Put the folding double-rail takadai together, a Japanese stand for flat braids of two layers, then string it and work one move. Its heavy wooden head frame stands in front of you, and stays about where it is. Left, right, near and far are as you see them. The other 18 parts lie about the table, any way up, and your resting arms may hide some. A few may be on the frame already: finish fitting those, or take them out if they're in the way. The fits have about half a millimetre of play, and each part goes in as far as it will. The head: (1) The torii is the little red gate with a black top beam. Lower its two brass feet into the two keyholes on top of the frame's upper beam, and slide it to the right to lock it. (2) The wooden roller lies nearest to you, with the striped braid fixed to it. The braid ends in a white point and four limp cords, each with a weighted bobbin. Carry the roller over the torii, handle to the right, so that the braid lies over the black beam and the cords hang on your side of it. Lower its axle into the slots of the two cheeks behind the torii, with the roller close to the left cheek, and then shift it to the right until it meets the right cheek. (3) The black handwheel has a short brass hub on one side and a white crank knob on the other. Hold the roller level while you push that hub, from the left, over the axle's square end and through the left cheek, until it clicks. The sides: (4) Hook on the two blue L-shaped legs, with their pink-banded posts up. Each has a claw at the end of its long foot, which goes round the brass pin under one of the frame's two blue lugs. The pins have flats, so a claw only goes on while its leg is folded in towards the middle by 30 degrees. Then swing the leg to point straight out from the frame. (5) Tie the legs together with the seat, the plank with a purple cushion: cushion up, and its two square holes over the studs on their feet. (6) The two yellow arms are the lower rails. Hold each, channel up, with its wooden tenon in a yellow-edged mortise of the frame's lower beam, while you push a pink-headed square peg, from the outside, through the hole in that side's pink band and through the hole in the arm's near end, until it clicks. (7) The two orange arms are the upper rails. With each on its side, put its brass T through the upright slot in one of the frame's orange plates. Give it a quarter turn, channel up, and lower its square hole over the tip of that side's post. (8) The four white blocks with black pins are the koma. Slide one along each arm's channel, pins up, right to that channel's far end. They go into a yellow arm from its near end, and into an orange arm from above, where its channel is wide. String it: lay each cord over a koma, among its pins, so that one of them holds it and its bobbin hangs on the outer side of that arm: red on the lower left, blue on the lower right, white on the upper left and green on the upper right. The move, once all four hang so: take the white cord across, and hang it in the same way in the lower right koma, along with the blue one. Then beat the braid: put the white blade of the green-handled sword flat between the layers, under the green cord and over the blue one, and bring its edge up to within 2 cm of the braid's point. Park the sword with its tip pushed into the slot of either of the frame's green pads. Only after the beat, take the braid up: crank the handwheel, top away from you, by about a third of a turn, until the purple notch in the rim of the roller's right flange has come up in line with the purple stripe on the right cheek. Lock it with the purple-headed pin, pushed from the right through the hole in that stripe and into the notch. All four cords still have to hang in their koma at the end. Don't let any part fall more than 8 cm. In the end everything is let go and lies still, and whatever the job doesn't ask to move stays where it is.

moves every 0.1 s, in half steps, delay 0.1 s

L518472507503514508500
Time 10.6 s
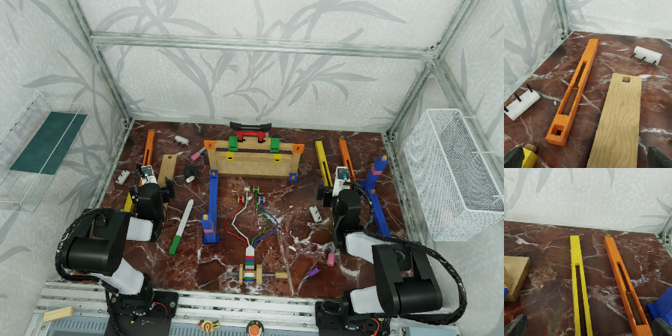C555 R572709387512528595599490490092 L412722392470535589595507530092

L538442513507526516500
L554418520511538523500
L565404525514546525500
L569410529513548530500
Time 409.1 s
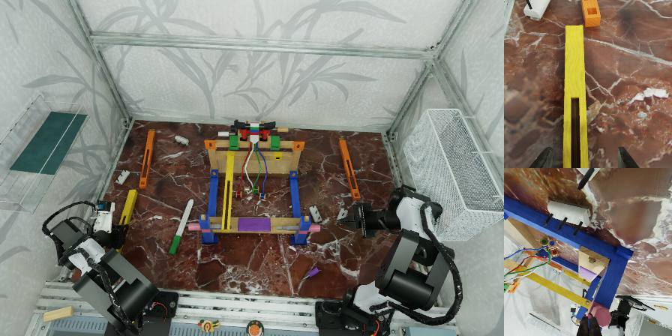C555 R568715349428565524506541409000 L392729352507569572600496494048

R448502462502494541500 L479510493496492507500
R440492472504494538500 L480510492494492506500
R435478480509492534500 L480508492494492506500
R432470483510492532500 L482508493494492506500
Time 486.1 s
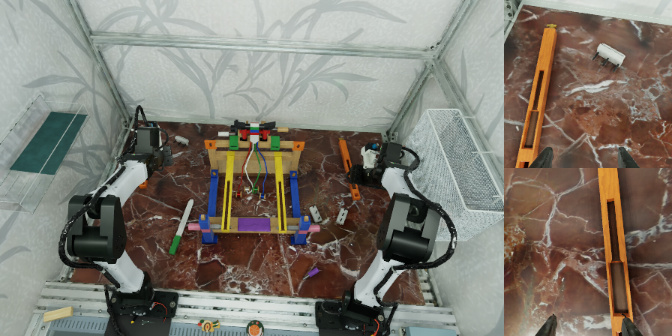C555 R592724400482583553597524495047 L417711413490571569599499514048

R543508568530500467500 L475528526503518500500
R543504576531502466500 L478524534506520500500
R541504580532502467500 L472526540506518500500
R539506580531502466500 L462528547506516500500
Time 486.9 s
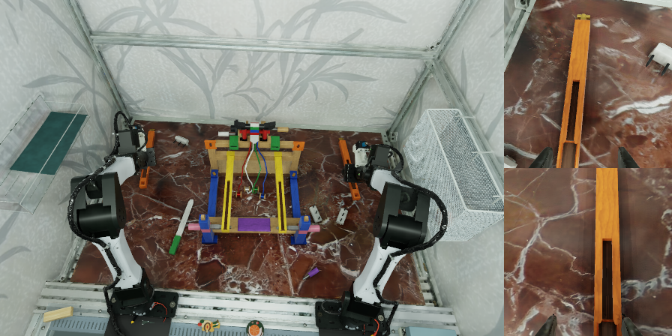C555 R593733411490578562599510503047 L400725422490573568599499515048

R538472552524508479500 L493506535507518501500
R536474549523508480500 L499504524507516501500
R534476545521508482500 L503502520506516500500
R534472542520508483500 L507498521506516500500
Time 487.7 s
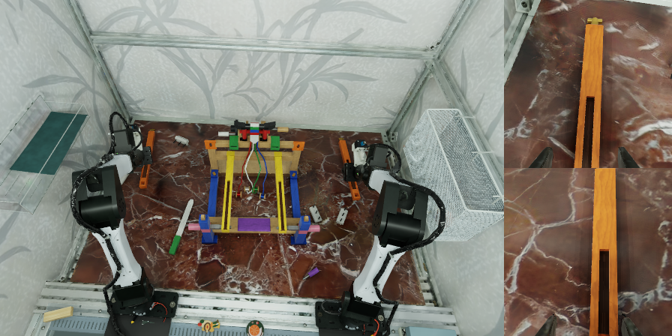C555 R594733413492576565600507504047 L395730428491572569599499514048

R534472539518508484500 L510496516504514501500
R534472539518508484500 L511496514504514501500
R534472539518508484500 L513494513504514501500
R534472537518508484500 L513492510506514500500
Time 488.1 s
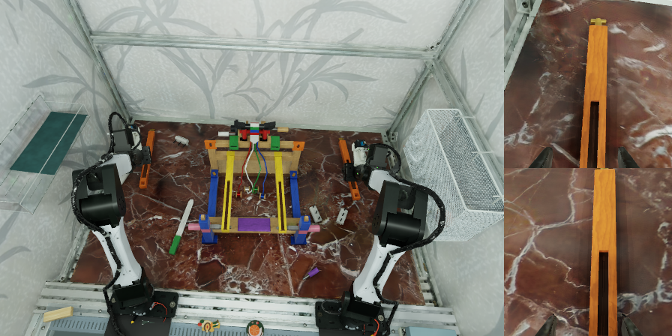C555 R594733413492576565600507505047 L394731429491572569599499514048

R534470537518510484500 L514490511506514500500
R534470537518510484500 L516490510506514500500
R534470537518510484500 L517490508503516500500
R533470538518508484500 L520490508503516500500
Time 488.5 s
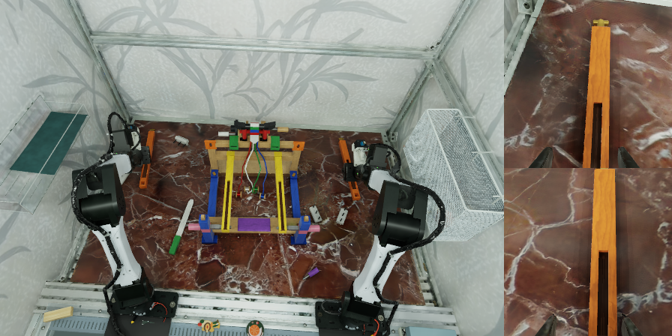C555 R594733413492576565600506504047 L393731429491572569599499514048

R534470537520508486500 L518490507503516500500
R530472535518508487500 L520492503503514500500
R528476531517508489500 L520494503503514500500
R527478530514508489500 L520494503503514500500
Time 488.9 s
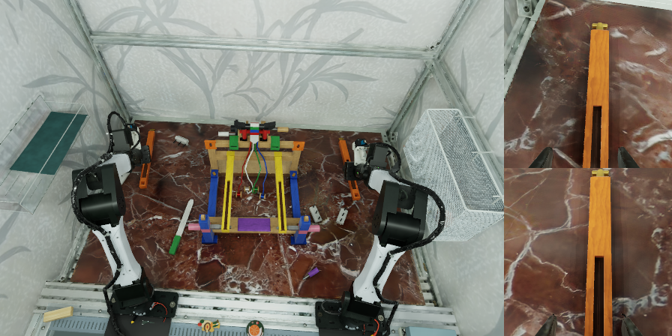C555 R595732415494575566600505504047 L393730430491571570599499514048

R526478528513506490500 L520494503501514501500
R526480528513506490500 L520494503501514501500
R524480527513506490500 L520494503501514501500
R524480524513506490500 L520494503503514500500
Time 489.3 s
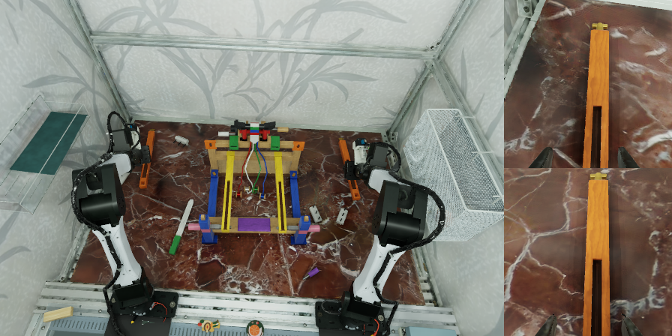C555 R595732415495574567600504504047 L393730430491571570599499514048

R524482524513506490500 L520494503503514500500
R524482524513506490500 L518494501503512500500
R524482524513506490500 L516494501503512500500
R524482524513506490500 L516496501500510500500
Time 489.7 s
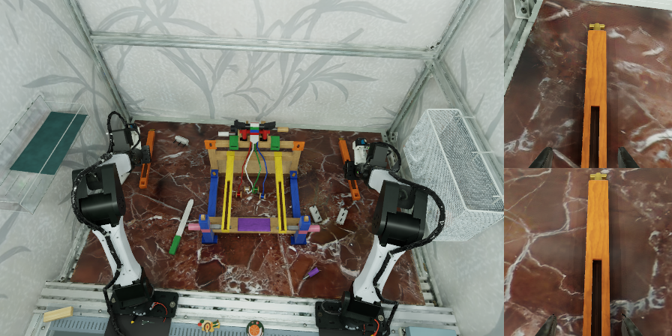C555 R595732415495574567600504504047 L394730430492571570599499512048

R524482524513506490500 L516496501500510500500
R523482523511506491500 L516496501500510500500
R517484520510504493500 L516496501500510500500
R513486513507502496500 L516496501501510499500
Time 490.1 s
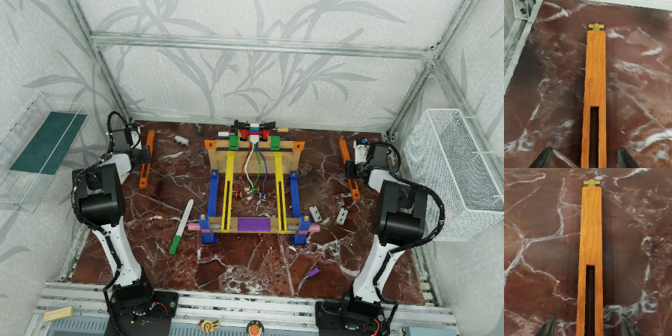C555 R597731417498572569600501502047 L394730430492571570599499512048

R510488510506502497500 L516496501501510499500
R509490508 L514496500501510499500
R507490507 L514496500500508500500
R507490507 L514496500500508500500
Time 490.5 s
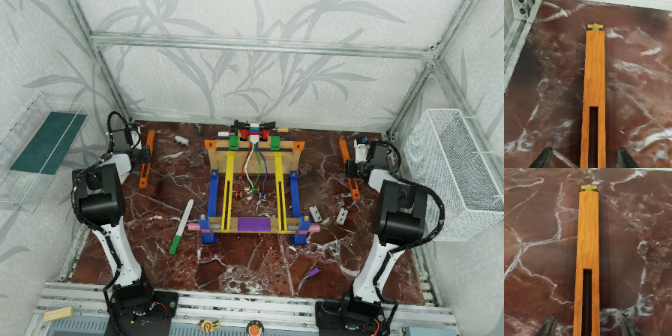C555 R597731417499572569600500502047 L394730430493571570599499511048

R507490507 L514496500500508500500
R504506521 L514496500500508500500
R502518535 L514496500500508500500
R500518531 L514496500500508500500
R494522528 L514496500500508500500
R492516528 L511496500500506500500
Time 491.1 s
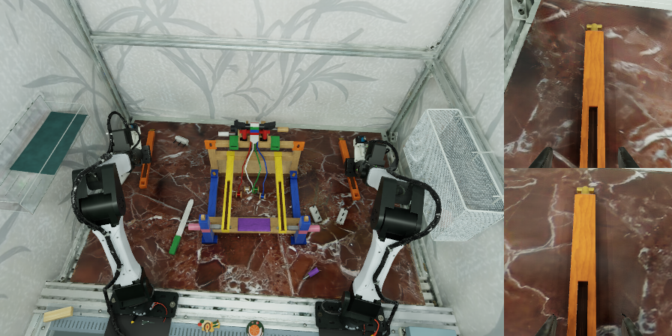C555 R597735421499572569600500502047 L394730430493571570599499510048

R494510531 L508496500
R496510527 L507496499
R497510523501502501500 L506496500
R499508521 L504496499
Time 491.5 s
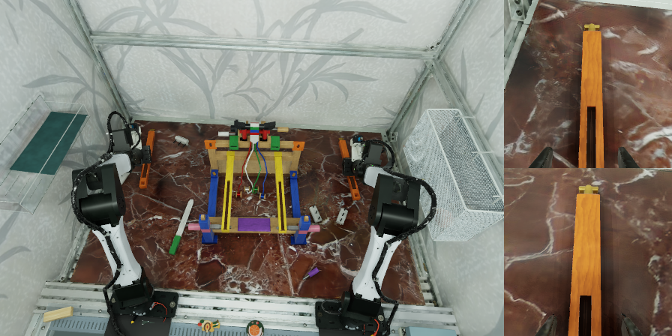C555 R597738425499572570600499502047 L394730430494571570600499509048

R497504517 L504496499
R496506513 L506496500
R494508514 L506496500
R494508517 L506496500
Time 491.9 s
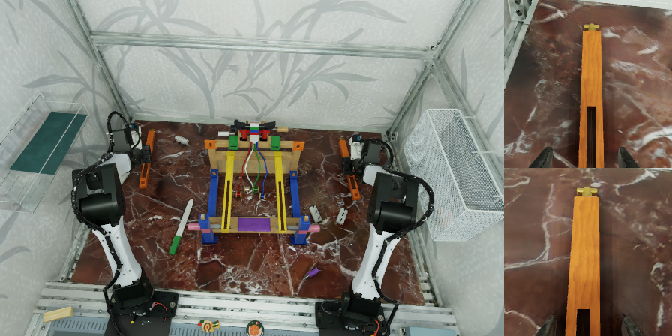C555 R597739426499572570600499502047 L394730430494571570600499509048

R496508516 L504496499
R496504510 L506496500
R497502506 L506496500
R496502504 L506496500
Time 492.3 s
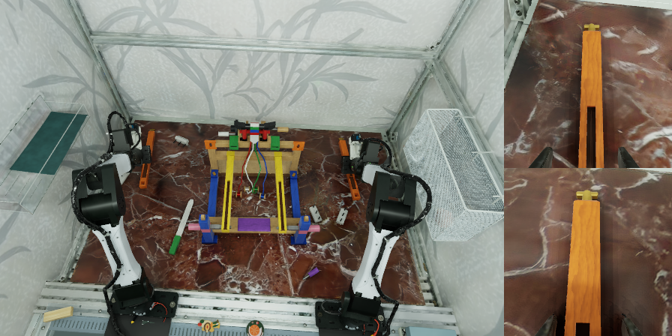C555 R597740428499571570600499502047 L394730430494571570600499509048

R496502504 L504496499
R497502503 L506496500
R496502501 L504496499
R496502501 L504496499
R496502501 L504496499
R496502501 L504496499
R496502501 L504496499
R496502501 L504496499
L504496499
L503496500
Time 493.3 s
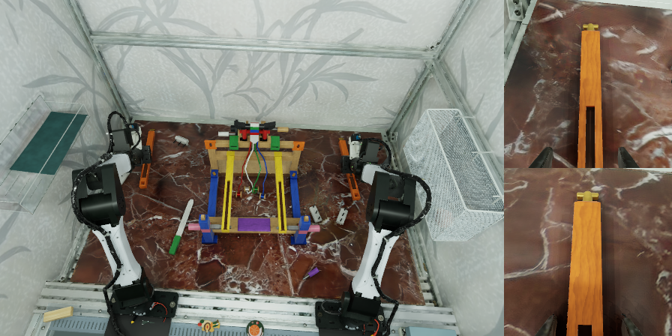C555 R597740429499571570600500501047 L395730430494571570600499509048

L501496499
L500496500
L500494500
L500494500
L500494500
L500494500
L500494500
L500494500
L500494500
L500494500
L500494500
L500494500
R500502500500500500460 L500496500
